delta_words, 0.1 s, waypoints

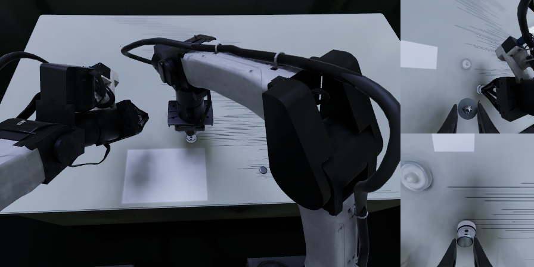R -12 523 285, 0 100 -1, 100 0 4, 19. L -124 441 269, 39 71 59, 87 -50 4, 23. Camera 561, 2 88 47, 100 -3 0

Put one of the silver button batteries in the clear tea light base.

R right 4 down 7 near 4 tipnear 1 close 5 L left 1 close 6
